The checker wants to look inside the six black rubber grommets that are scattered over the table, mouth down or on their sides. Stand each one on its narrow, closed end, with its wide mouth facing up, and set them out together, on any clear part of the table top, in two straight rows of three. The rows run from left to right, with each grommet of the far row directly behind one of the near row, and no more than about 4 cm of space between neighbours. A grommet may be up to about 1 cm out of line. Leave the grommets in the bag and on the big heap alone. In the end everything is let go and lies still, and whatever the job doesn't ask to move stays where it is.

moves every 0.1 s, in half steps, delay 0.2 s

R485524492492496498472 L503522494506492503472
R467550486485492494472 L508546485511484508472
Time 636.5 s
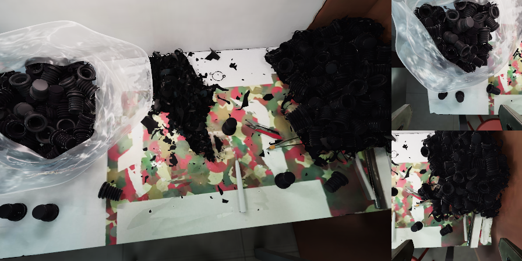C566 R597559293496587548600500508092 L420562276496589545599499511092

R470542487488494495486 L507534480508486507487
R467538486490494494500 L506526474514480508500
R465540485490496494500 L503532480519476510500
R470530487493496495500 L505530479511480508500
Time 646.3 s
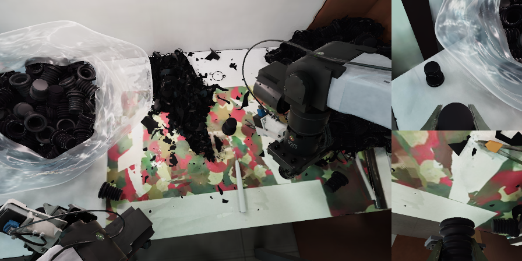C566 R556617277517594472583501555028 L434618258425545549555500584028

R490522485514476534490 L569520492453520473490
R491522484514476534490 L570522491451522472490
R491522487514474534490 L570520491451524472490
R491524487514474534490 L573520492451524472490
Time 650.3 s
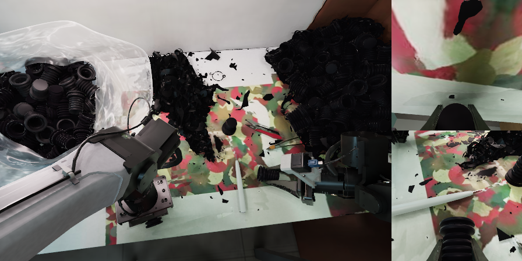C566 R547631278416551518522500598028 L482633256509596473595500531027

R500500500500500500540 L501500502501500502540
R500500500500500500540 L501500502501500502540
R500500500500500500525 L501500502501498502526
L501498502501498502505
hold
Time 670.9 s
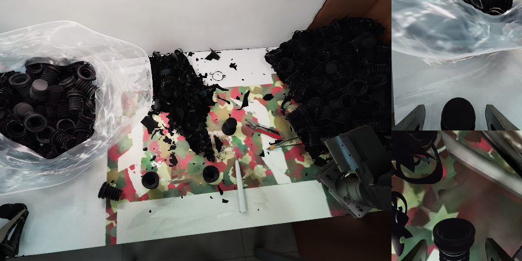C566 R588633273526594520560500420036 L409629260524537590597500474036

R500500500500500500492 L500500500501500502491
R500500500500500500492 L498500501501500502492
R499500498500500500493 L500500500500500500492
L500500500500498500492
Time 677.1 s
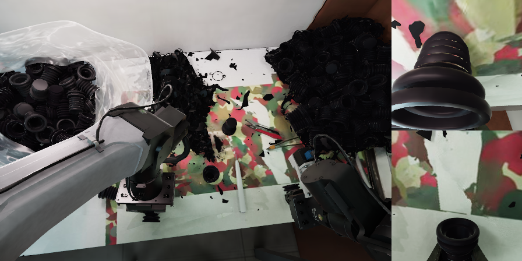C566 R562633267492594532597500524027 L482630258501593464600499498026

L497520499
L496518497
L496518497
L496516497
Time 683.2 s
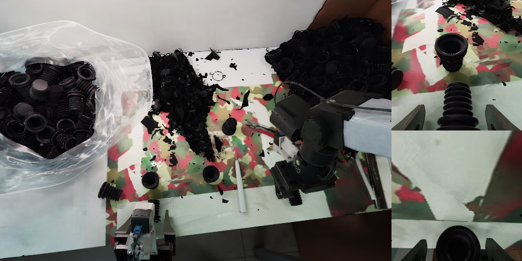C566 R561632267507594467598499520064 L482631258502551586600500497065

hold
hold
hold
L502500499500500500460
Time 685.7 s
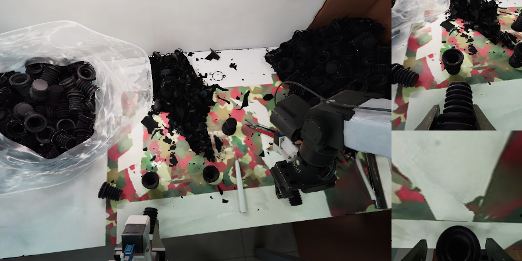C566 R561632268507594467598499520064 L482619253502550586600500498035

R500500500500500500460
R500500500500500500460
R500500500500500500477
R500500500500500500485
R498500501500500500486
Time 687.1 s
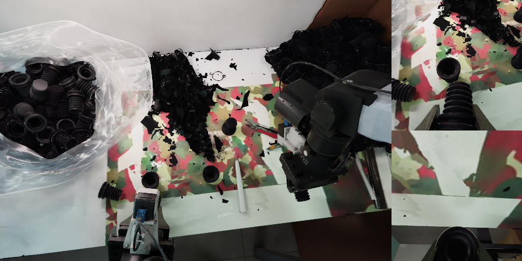C566 R560622269507594468598499520035 L484617261503568574598510486035

R502488495 L534524513449542523490
R502488495 L534522513451542522490
R501490497 L537518514450540518490
R500492500 L535518515452540517490
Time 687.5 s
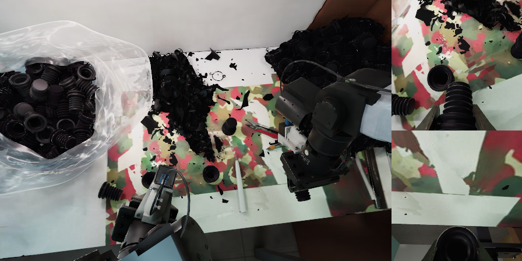C566 R561621269507594467598499520035 L487618265502583556593519468035

R500496500 L535518515451538515490
L534516516453538514490
L534516516452536512490
L534514516452536512490
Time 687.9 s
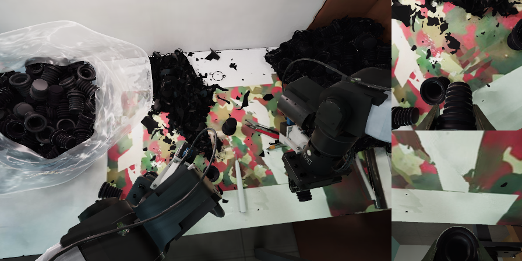C566 R561620269507594468598499520035 L489619269498592538585521453035

L535514518454534511490
L534516520454534511490
L530520518453532510490
L527526517453532510490
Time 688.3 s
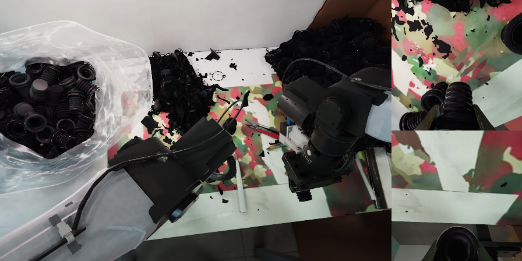C566 R561620269507594468598499520035 L492618273490598517575519436035

L522536506453530510490
L518542499456528508490
L512538493465520503490
L510534493473514501490
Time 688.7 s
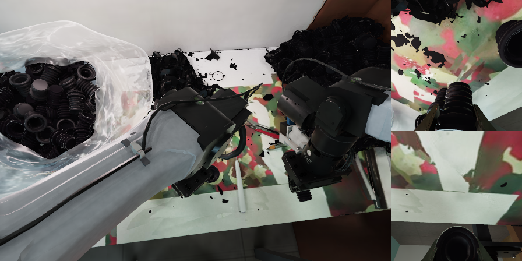C566 R561620269507594468598499520035 L494622276480598497561510422035

L510530493477510499490
L508532493477508499490
L507532492479504500490
L504532491483502498490
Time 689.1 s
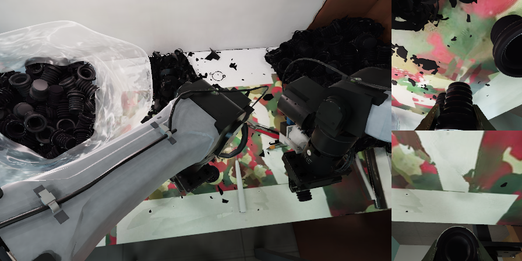C566 R561620269507594468598499520035 L495624277477597492556507417035

L506532490486500496490
L506532490488498495490
L503530489486496496490
L502530487486496496490
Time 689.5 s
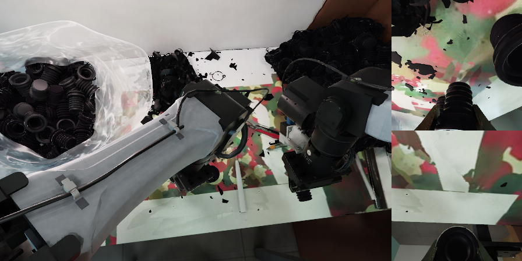C566 R561620269507594468598499520035 L495625277476597491554506416035

L501530486485496497490
L501528486485496497490
L501528486485496497490
L502528487487496498490
L500522488489498497490
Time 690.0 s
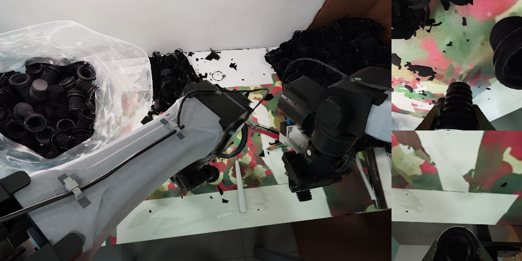C566 R561620269507594468598499520035 L495626276476597489555504416035

L502512492494498497490
L499506494
L497506495
L495504496
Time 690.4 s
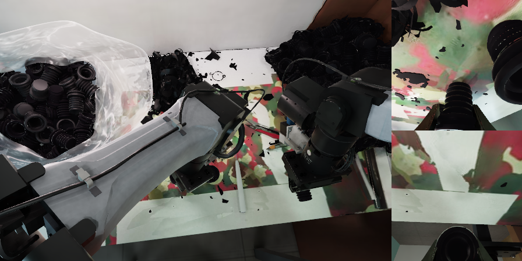C566 R561620269507594468598499520035 L496628276478597485556500417035

L495504496
L496502497
hold
hold
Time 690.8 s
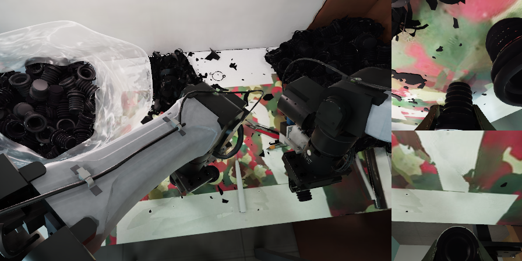C566 R561620269507594468598499520035 L495629275478596485556499417035

L497500499499500503531
L497500499499500503531
L498500501501502502518
hold
hold
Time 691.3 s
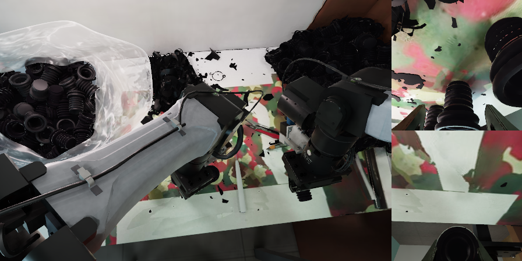C566 R561620269507594468598499520035 L495629275478596484556499417064

hold
R480500497507496505490 L503474505
R459500492515492510490 L507452508
R444500489519488515490 L500434513
R441504480520488516490 L498426522509500495500
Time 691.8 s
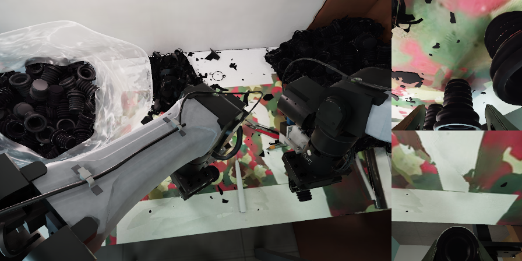C566 R559620270506596471598501521035 L494627273476595482556498417064

R444510471518490516490 L474438519507500496500
R446512468518490516490 L457442521510500493500
R444512469518490516490 L447442520511500492500
R445512471519490515490 L440444512511502494500
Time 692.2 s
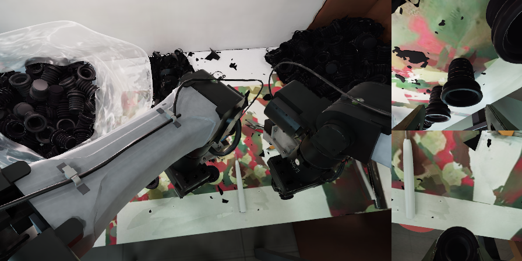C566 R548619270497599488595506531035 L491622275475595480556497418064

R448512471519490515490 L443452508511504494500
R451514472518490513490 L444460505509504495500
R453514473520490512490 L447460506509504495500
R455516476522490511490 L450460509509504495500
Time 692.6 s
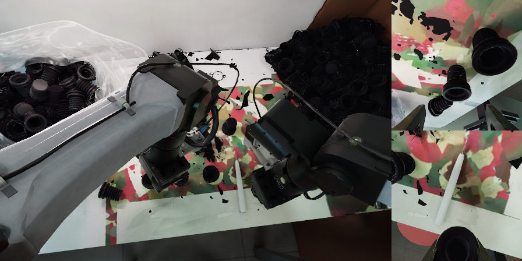C566 R536619267485599500591513539035 L480618275476595480557497418064

R458516477524490510490 L455462509509504495500
R459516479524490510490 L456464508509504495500
R460516481524490510490 L459464504510504497500
R461516483524492510490 L462464505510504497500
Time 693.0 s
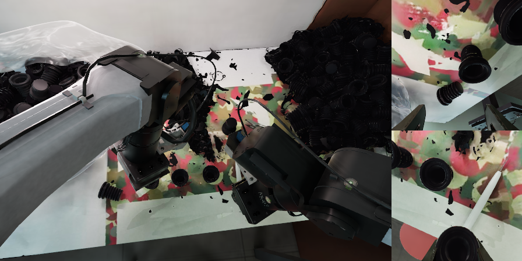C566 R526618265474596513586517549035 L472615276476595480557497418064

R463516482525492509490 L466466505510504497500
R464516483525492509490 L469468506510504497500
R466516484525490509490 L471470505510502497500
R470516487525490509490 L473470505510502497500
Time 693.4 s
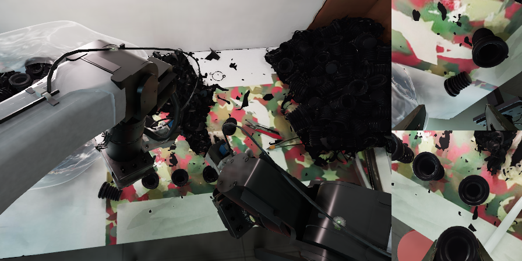C566 R515618263463590524580518557035 L467613276476595480557497418064

R474518487527490508490 L482472505510502497500
R474520487527490508490 L491476505510502497500
R477522487529488507490 L496478502510502497500
R479526486528488505490 L496478502510502497500
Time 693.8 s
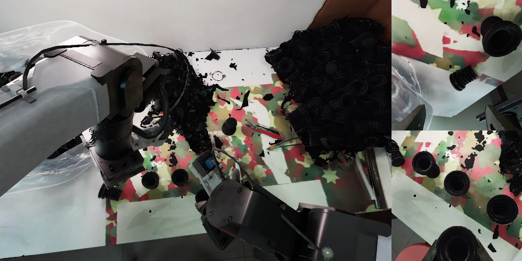C566 R507617262451581534575518564035 L464613276476595480556497417064

R483532486529488503490 L497476504510500497500
R486538487528488501490 L498476505510500497500
R489548488529488498490 L500480504507500496500
R492550489529488498490 L499488503
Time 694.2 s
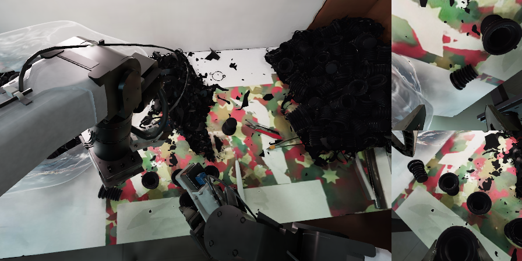C566 R499614261439567542568517571035 L463611276477596482556498417064

R500558488529486498490 L499494503
R510564490529486498490
R519570489527488495490
R524572489523488492490
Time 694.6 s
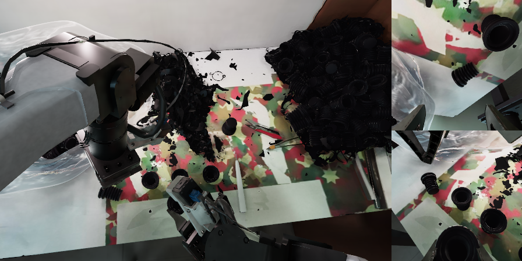C566 R494616261430553548562512578035 L463610277478596484556499417064

R524562489517492489490
R523558488513494486490
R521552489510494490490 L504498503
R519550489509494491490 L502498504
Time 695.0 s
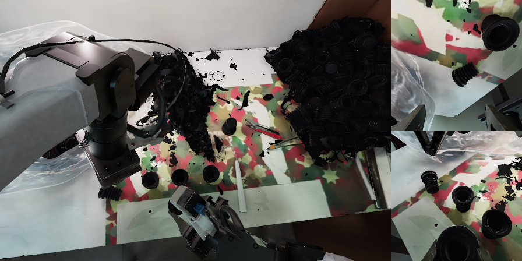C566 R494620261426545550558506581035 L463610277478596484556499417064

R521554489505496488490 L502498504
R521554489502498487490
R521546489501498490490
R521540489501498490490
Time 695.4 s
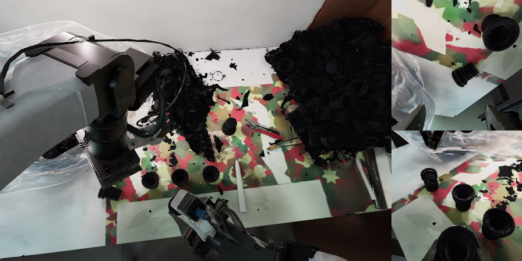C566 R494623261425544550557503582035 L463610277478596484556499417064

R521536489500498488490
R519534489499498489490
R519532489500500491490
R519532489500498491490
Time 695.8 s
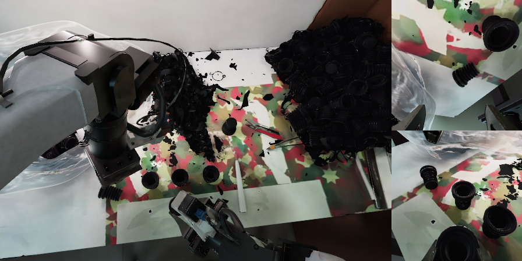C566 R494624261425544550557503582035 L463610277478596484556499417064

R515528490500500491490
R508516493
R503506496
R503504501
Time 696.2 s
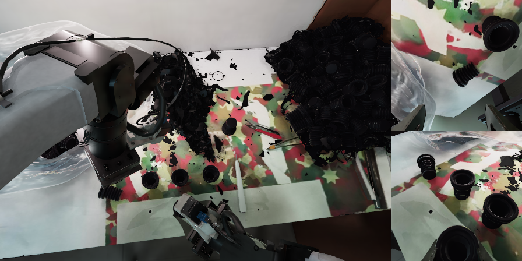C566 R496627260427547550557501583035 L463610277478596484556499417064

hold
hold
hold
R500500500500500500530
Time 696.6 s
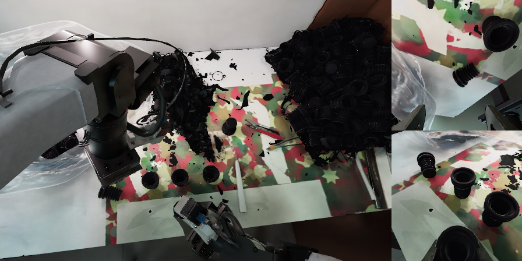C566 R497628260427547550557501582035 L463610277478596484556499417064

R500500500500500500530
R500500500500498500518
hold
hold
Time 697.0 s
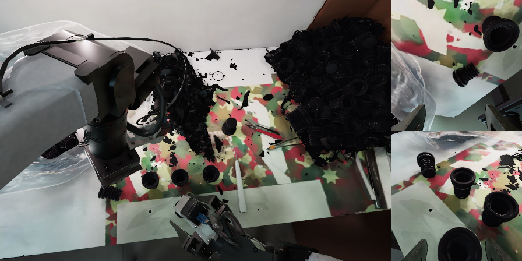C566 R497628260427547550557500582063 L463610277478596484556499417064

hold
R506478494 L496508493501512497516
R512454489 L493516488502522495516
R520428498493506504500 L488522474500536491508
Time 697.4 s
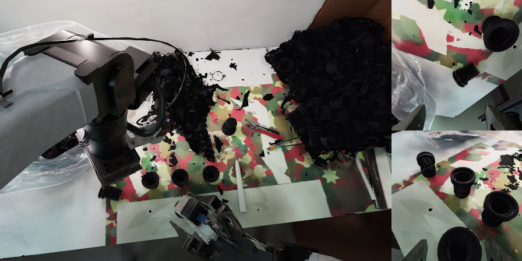C566 R497629260428548550557499582063 L463610278478597485555500416072

R517402511486512512500 L482526462495546491500
R515416528476522515509 L481530460494552489500
R505428543469532519509 L482530462493554488500
R496438552464536522500 L485532460492556489500
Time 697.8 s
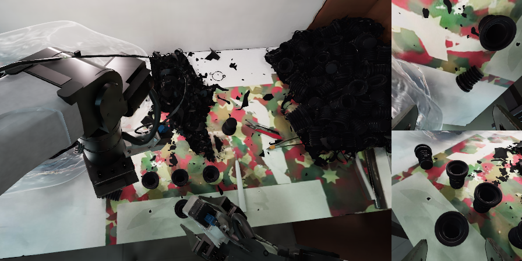C566 R504623259434557549559500580068 L462612276483598494538501407080

R496442552462538523500 L489534458491558487500
R496442552462538523500 L490536456490558485500
R494444551462538523500 L490536456491558484500
R495444553462538523500 L493536458491558484500
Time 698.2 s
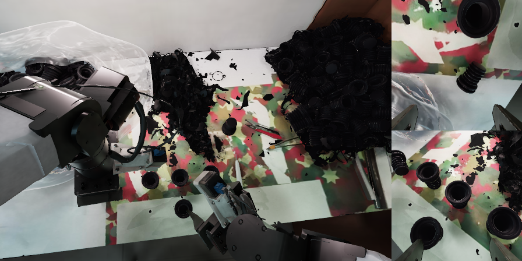C566 R509622266446569549576514564072 L459616273489599500509501400080

R495448553462538523500 L497538461491560484500
R495454553462538523500 L500540466490554485500
R495462550463538520500 L503542469491546487500
R498472551461538517500 L505534472490532490500
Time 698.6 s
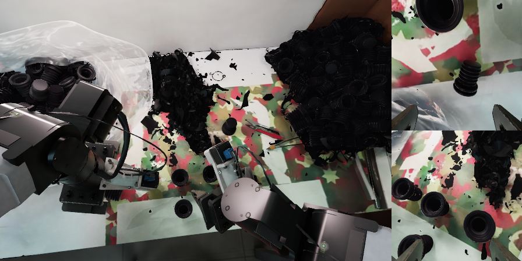C566 R512618274453576545586527544072 L458619272496600504483503402080

R502478549460536515500 L505524472489520492500
R501476552460536515500 L505518475490510494500
R498476551460536515500 L505518475491506496500
R498478551462538514500 L503518476491502496500
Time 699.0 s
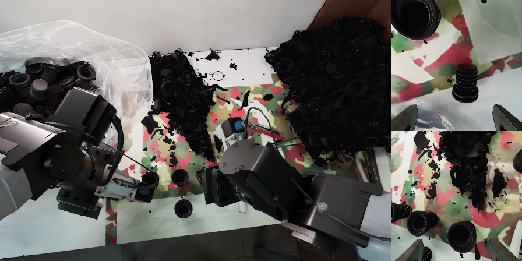C566 R515619280461584537592533523072 L458621271498600503473503404080

R500478550462538514500 L503518476491502496500
R500480550462538514500 L503512480494500497500
R501478552464538513500 L502508487
R501480552464538513500 L502504495
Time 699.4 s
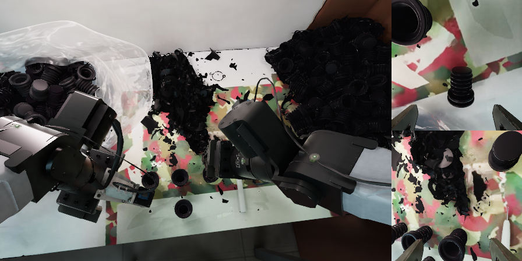C566 R519619287468591525594534495072 L458622269499600500472500404080

R501480552464538513500
R502480554464538513500
R504478553464538513500
R504478553466538512500
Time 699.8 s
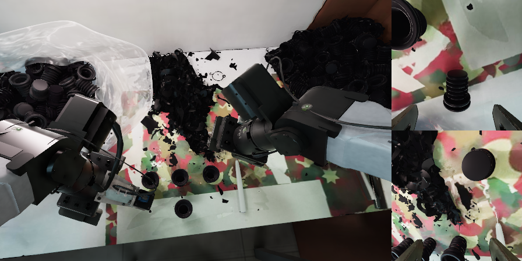C566 R521620293471595513591531473072 L459623268500600500472500404080

R504478553465538510500
R504478553465538510500
R504480553465538510500
R499480539478528510500
